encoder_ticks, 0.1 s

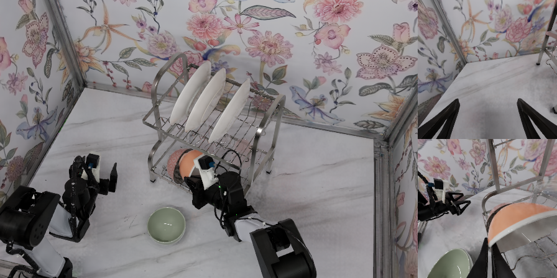R joints 35 103 48 38 -26 8, 353 34 145, 45 86 -26, 82 -51 -26, 5. L joints -2 91 11 71 -8 9, 363 323 112, 98 13 -16, 10 -98 -18, 94. Camera -251 -175 1204, 58 14 -80, 24 -97 0
2446,3219,2594,2481,1747,2133,5,2030,3085,2173,2851,1959,2150,94

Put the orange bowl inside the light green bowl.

2445,3218,2593,2478,1751,2130,0,2030,3085,2173,2851,1959,2150,94
